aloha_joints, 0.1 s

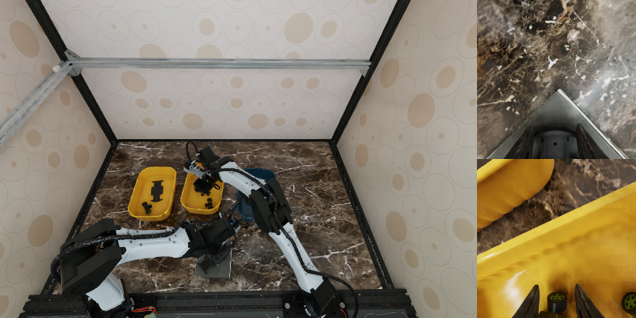R joints 38 146 126 -42 -16 -17, 442 104 26, 17 50 -85, 87 -49 -12, 36. L joints -62 97 51 -21 -6 -15, 184 -5 21, 28 -30 -91, -72 -70 1, 43. Camera -116 -44 866, 65 -2 -76, -2 -100 2
[-1.089, 1.685, 0.885, -0.370, -0.108, -0.264, 0.46, 0.670, 2.553, 2.197, -0.735, -0.288, -0.290, 0.39]

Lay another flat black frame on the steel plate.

[-1.090, 1.700, 0.884, -0.361, -0.111, -0.264, 0.64, 0.670, 2.558, 2.181, -0.727, -0.286, -0.289, 0.38]
